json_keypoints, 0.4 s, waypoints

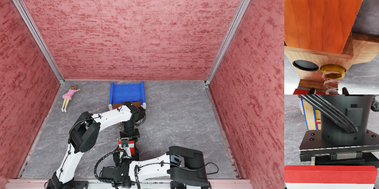R 172 15 104, 91 5 -42, 6 -100 0, 78. L 202 2 43, -45 -2 -89, 20 -98 -8, 31. Camera -126 -62 893, 64 0 -77, 0 -100 0
{"right": {"points": [62.9, 9.3, 153.9, 169.0, 64.3, 103.7, 174.5, -33.4, 103.9]}, "left": {"points": [255.8, 4.4, 150.4, 207.4, -23.0, 41.0, 197.1, 26.8, 45.0]}}

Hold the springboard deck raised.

{"right": {"points": [62.9, 9.2, 153.7, 169.2, 62.6, 103.7, 174.5, -32.0, 103.8]}, "left": {"points": [260.3, 27.8, 195.2, 212.7, -0.6, 85.7, 202.2, 49.7, 89.4]}}
